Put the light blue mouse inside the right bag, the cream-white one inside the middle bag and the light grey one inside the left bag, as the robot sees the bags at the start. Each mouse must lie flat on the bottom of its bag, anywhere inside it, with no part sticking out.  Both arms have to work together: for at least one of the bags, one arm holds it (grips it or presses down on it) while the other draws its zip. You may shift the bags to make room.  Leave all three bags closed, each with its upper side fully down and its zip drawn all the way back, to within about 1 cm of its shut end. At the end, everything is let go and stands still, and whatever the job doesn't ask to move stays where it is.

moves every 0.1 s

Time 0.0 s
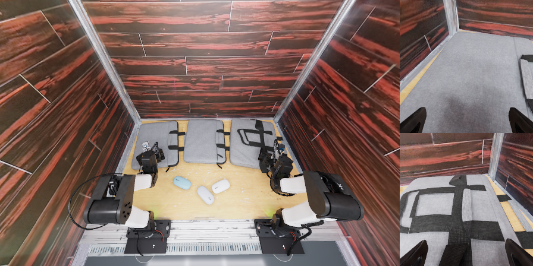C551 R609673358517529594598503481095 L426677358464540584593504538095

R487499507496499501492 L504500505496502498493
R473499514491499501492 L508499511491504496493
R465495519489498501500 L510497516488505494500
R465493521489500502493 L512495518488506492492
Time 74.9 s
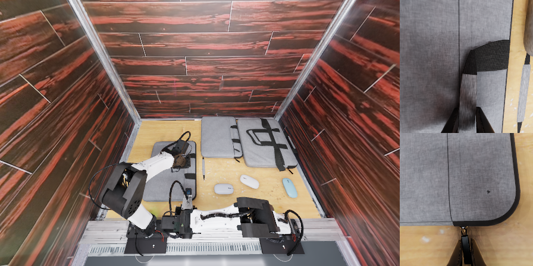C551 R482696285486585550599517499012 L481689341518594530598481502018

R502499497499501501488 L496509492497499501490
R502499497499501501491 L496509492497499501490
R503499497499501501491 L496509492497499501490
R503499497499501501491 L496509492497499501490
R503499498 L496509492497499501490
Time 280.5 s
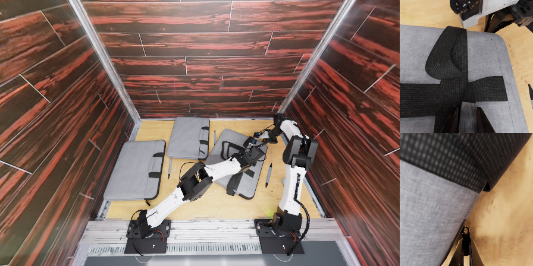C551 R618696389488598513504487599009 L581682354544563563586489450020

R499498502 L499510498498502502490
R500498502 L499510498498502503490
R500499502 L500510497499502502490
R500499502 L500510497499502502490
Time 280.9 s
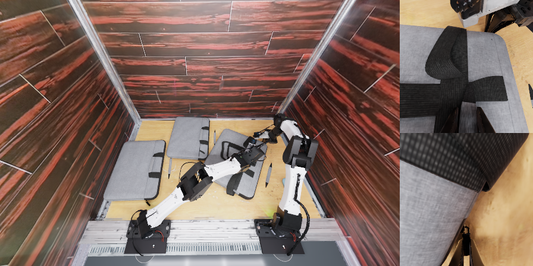C551 R618696389487598514505487599009 L581682354544564563586490450020

R501498501 L500510497499502502490
L500510497499502502490
L500510497499502502490
R501498501 L500510497499502502490
R501498501 L500510497499502502490
R501499502500495499491 L499507498
R501499503500490499491 L499504499499501501490
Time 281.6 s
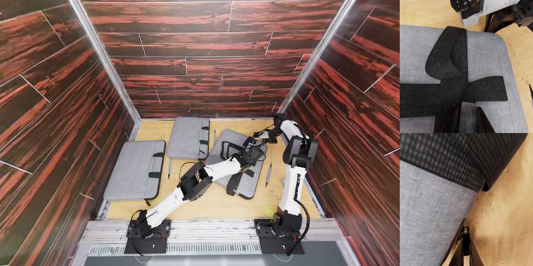C551 R617697389486598514505487599009 L581682354544564563586490450020

R500499504500486499491 L499504499
R500500504500482500491 L499505498
R500500503499485500514 L499505498
R501501502499490500506 L499505498
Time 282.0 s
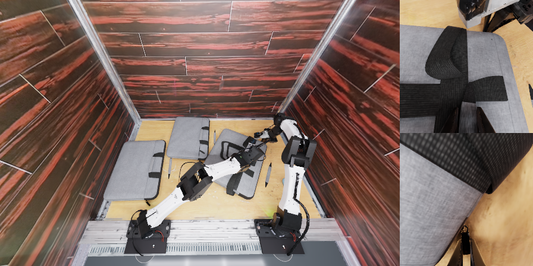C551 R617696390483598513494485599011 L581682355544564564586490451020

R502501499499494499500 L500505497
R507517482490497495500 L500505498
R510526470484498493500 L500504497
R511527467482499492500 L500504497
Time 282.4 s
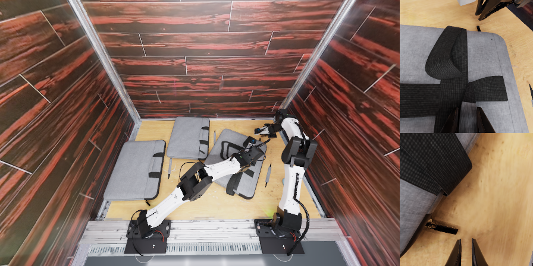C551 R614690399477593527490470595015 L580682355544564564586490451020

R511526467482500492500 L500504498
R511525472483501492500 L500504498
R510523479485501493500 L500504498
R509517484487502494500 L500504497
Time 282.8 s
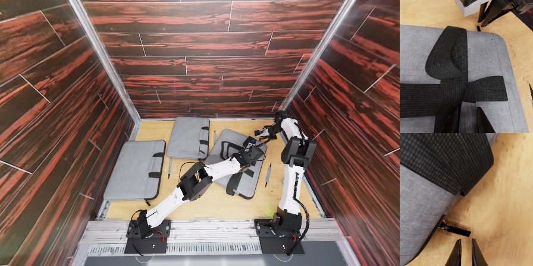C551 R615693396479595521488476596015 L580682355544564564586490451020

R508510487490501494500 L500504497
R508491486492501494506 L500504498
R507476485494501495506 L500504498
R507475487495501495500 L500504497
